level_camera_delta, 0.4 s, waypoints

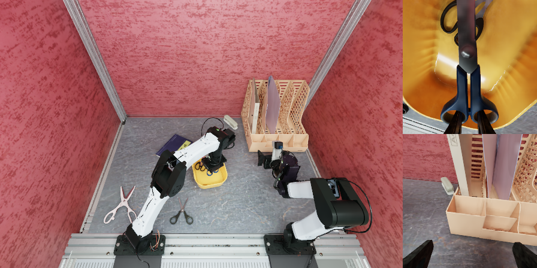R 346 773 519, -10 28 95, 99 -3 11, 92. L 62 804 428, -3 100 -8, 85 6 52, 20. Camera 892, 1 78 63, 100 -1 0

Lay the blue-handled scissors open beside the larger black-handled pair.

R500500500 L402471428506524495480
